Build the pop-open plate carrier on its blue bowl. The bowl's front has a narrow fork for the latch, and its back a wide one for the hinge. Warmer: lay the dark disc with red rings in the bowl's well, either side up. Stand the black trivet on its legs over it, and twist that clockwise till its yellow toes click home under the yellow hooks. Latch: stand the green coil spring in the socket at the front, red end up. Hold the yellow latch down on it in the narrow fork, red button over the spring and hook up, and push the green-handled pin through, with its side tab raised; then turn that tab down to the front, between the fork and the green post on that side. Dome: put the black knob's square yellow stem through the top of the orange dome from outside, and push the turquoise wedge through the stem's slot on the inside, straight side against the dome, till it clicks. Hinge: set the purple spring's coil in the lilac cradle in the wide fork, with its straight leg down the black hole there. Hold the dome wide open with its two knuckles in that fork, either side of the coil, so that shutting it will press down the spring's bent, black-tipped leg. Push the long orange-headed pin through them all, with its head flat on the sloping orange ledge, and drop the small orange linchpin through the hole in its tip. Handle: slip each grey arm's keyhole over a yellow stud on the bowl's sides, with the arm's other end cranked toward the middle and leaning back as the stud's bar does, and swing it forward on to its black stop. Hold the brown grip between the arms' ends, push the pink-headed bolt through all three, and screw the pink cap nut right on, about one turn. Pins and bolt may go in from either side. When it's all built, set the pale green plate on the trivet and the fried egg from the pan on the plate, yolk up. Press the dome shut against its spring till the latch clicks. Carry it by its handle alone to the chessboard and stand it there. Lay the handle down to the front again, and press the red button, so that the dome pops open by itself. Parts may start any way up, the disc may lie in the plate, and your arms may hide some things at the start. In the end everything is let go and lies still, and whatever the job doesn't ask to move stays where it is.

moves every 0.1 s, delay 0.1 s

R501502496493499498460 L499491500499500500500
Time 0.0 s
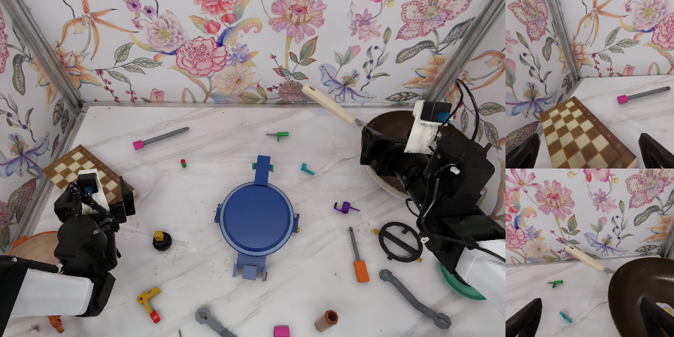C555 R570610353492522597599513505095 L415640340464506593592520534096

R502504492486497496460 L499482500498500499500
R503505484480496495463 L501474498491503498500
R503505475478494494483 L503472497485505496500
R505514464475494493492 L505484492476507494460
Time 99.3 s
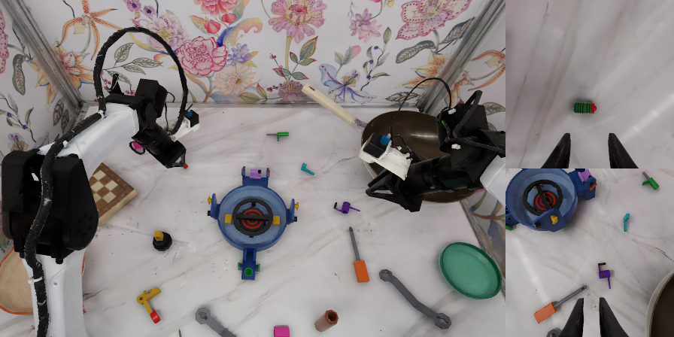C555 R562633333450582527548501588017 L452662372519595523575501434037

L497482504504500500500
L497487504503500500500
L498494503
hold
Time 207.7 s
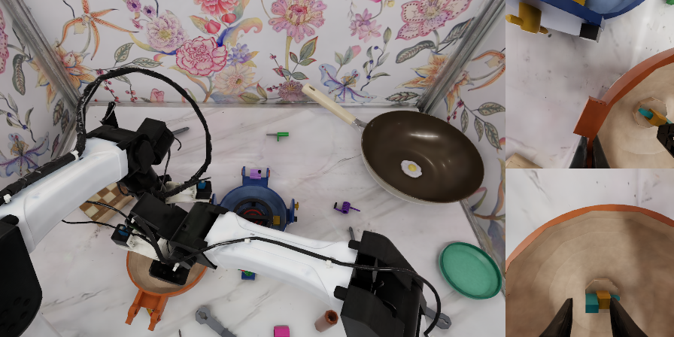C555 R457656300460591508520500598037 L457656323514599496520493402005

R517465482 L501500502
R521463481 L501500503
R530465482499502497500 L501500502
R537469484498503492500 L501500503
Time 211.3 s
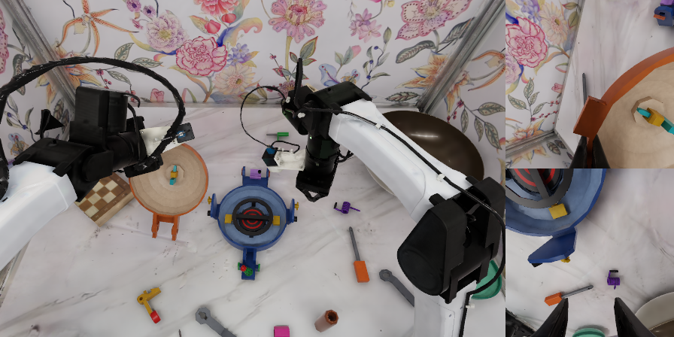C555 R536644338509600498535499594045 L452622354515566574530568433005

R532516510494500490500 L506458507517504494496
R533520508493500489500 L506456507518504494496
R532522506493500488500 L506455508519504494496
R534526508493500487500 L506453510520503494496
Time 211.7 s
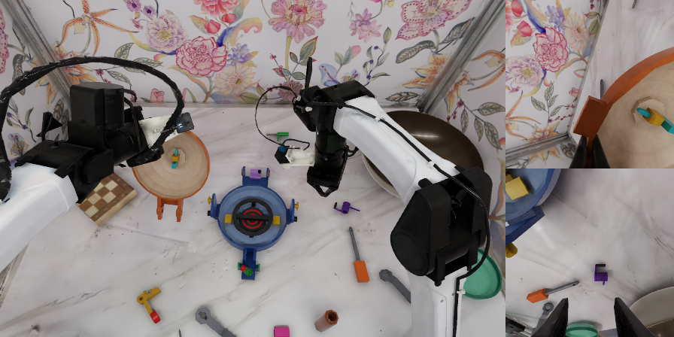C555 R544649344517598495537499593045 L453617359516555582531576443005

R530523504493500488500 L506456507518503494496
R526523500495500490500 L506456507519503494496
R519521497496500492500 L506459507519504495496
R517523495496500493500 L506461507519504495496
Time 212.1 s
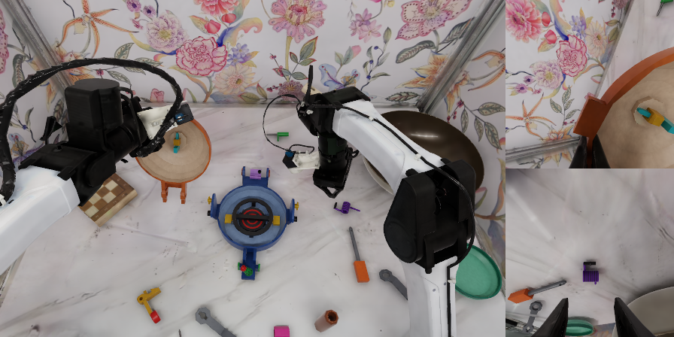C555 R551657347525596491538499593045 L453610364516541590534583456005

R516522494496500493500 L507461506519504495496
R514517494496500494500 L506465503515504495496
R511513494496500495500 L507467502515504496496
R509509494496500496500 L508467502516504496496
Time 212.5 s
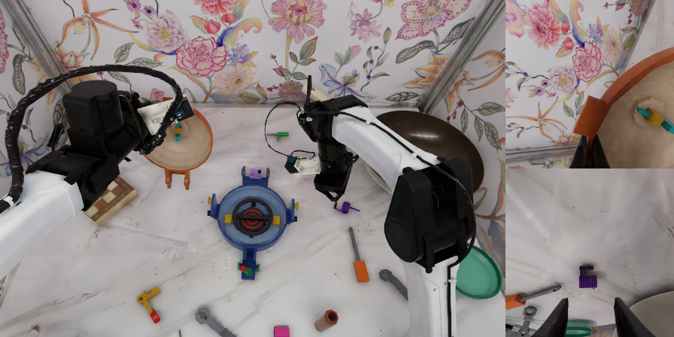C555 R553660347528596491538497593045 L453606367516531594535587466005

R509508493495500496500 L508468502517505496496
R509508492495500496500 L509468502517505496496
R509508491495500496500 L510467501516505496496
R508506491495500497500 L510464500522504496496
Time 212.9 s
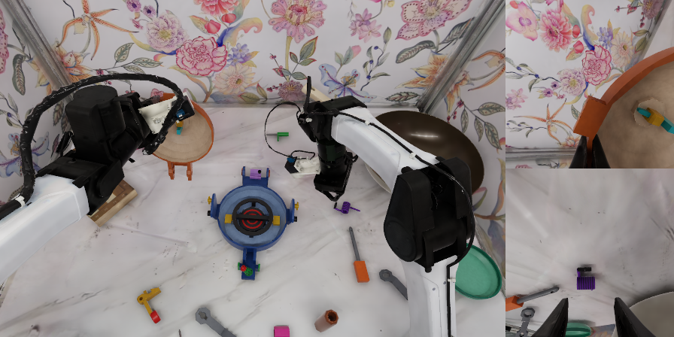C555 R554661347529595491538497593045 L453606369515522596536589473005

R506504494496500498500 L509462500527504495496
R504501496 L508465498523504496496
R502500496 L509464496518505496496
R501499497 L509459494515505497496
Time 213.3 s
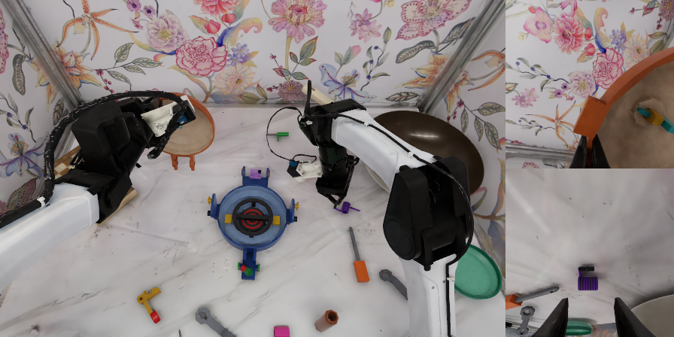C555 R555663346531594488538499593045 L453607371514510599537592486005

R500499498 L509459493513506497496
R500499498 L509466492510506497496
R499499499 L509470492508506498496
L508473492507505498496
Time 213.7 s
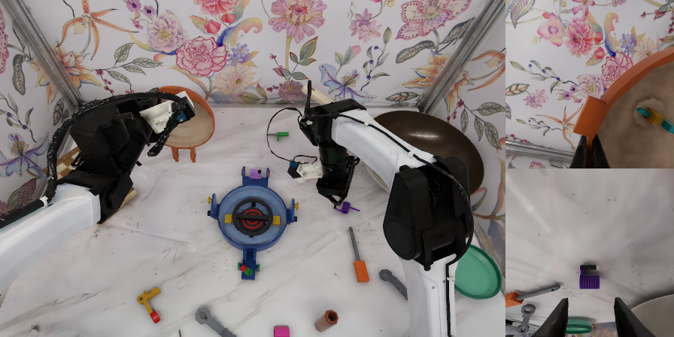C555 R556663345531594487538500593045 L453603371514503599538592492005

L507475493506505498496
L505478494505503499496
L502485497503502499496
L501493500
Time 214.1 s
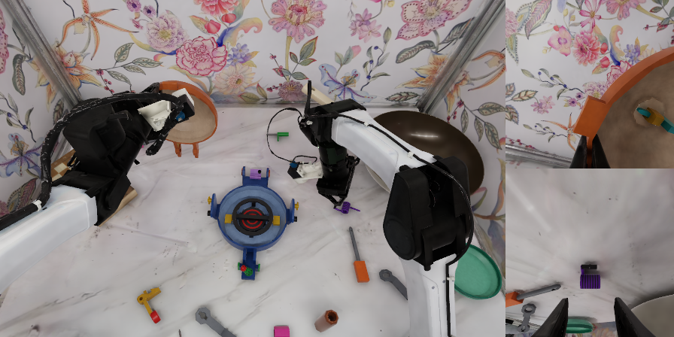C555 R556663345531594487538500593045 L455597369519498598539592495005

L500497502
L499499502
L499501502
L499504501
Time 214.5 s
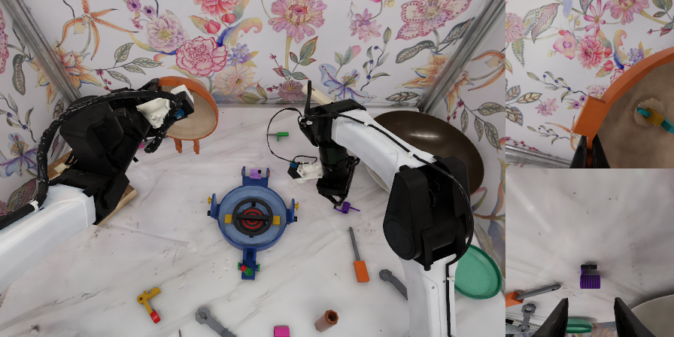C555 R556663345531594487538500593045 L455595369519496598539592496005

L499505501
L499506501
L499506501
L499505501
L499505501
L500504501
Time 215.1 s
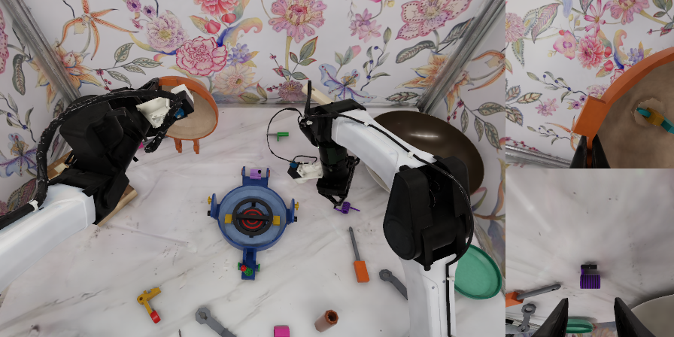C555 R556663345531594487538500593045 L455595369519497598539592495005

L500503500
L500502500
L500502501
hold
R500509507504499502500
R500516512507499503500
